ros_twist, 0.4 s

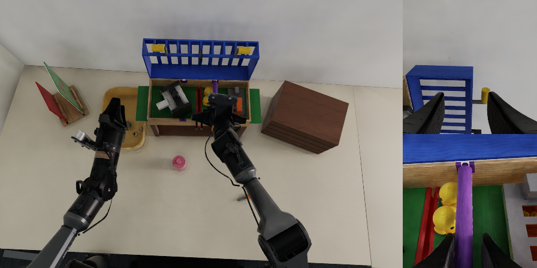R 519 -62 197, 72 10 -69, 3 -99 -11, 24. L 454 208 338, 100 -6 -3, 3 0 100, 37. Camera 195 -3 1002, 28 -2 -96, 5 -100 3

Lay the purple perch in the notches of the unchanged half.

right_twist: {linear: {x: -0.019, y: -0.005, z: 0.050}, angular: {x: -0.01, y: 0.02, z: -0.01}}
right_gripper: {position: 0.023}
left_twist: {linear: {x: 0.100, y: -0.081, z: 0.041}, angular: {x: 0.00, y: 0.00, z: 0.00}}
left_gripper: {position: 0.038}
